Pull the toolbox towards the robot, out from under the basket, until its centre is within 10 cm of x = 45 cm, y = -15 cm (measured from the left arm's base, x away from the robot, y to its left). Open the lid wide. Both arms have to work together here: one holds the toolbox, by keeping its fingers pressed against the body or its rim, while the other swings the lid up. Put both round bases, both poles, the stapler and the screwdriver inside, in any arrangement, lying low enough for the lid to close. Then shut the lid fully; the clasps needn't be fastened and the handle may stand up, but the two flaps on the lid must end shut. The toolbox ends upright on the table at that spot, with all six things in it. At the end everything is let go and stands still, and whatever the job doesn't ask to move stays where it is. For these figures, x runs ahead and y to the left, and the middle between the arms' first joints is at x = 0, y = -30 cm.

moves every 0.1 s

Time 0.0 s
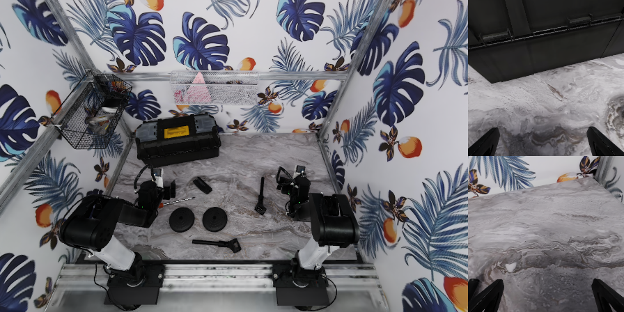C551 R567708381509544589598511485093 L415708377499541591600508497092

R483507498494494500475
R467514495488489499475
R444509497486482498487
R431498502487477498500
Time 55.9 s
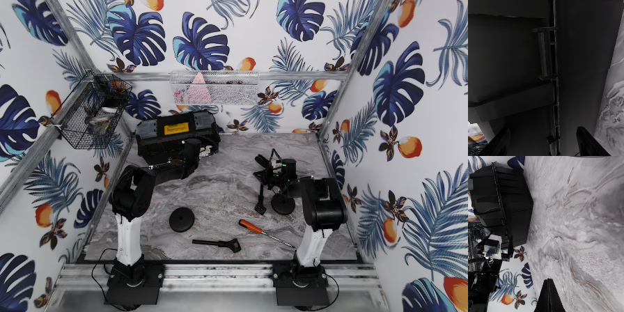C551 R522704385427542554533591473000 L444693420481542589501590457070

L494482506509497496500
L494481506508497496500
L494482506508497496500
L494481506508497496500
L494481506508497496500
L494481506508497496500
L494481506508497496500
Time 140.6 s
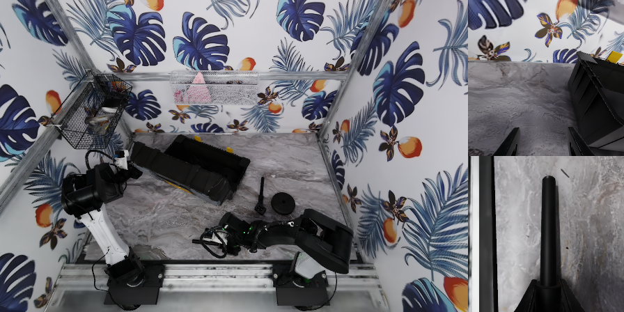C551 R484721309445583506511500599024 L383704405544518588588474461050

R501504499500500499483
R502505499499500499483
R508505496498500496490
R513506494496500493490
R513489493496500493490
R512472492496500492490
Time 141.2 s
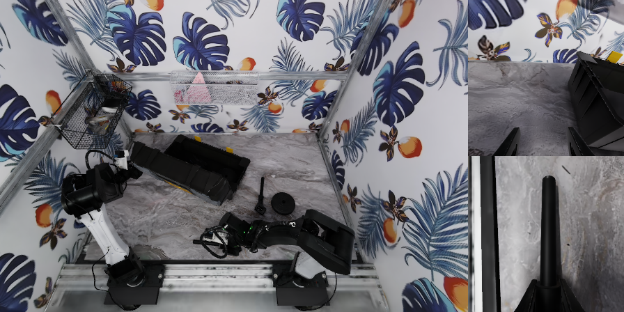C551 R485720308447585505511502599024 L383704405544518588588474461050

R508449494498499495490
R500432497501498500490
R501422498505497504490
R505421497507496504490
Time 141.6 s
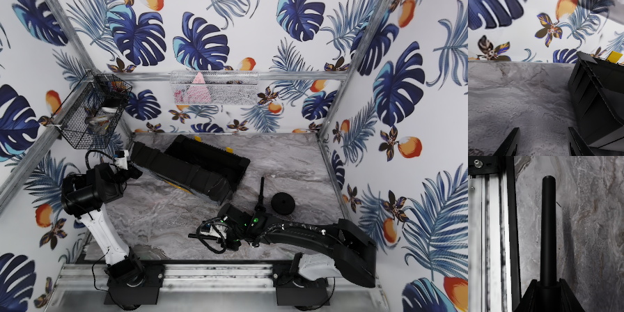C551 R484698308443582507510499599024 L383704405544518588588474461050

R511421496510494506490
R514419498514492509490
R519418502519493512490
R521417506522493514490
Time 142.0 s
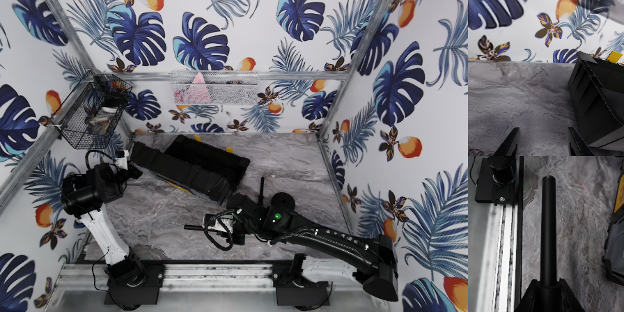C551 R486671308432572515505485599024 L383704405544518588588474461050

R520418518524497513490
R519420529525501512490
R513428546523507507490
R509436556520510503490
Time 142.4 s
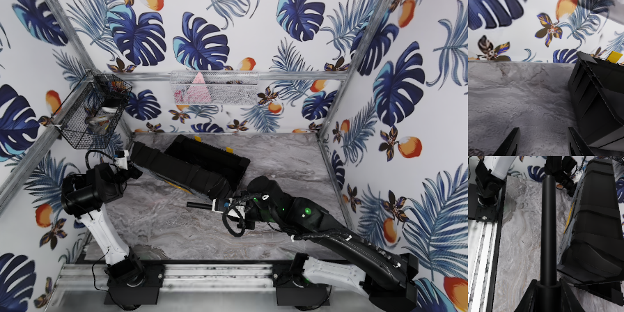C551 R492647318424557532513465593024 L383704405544518588588474461050

R503450568515513499490
R499462575510514496490
R493483578504513494490
R489493579500511494490
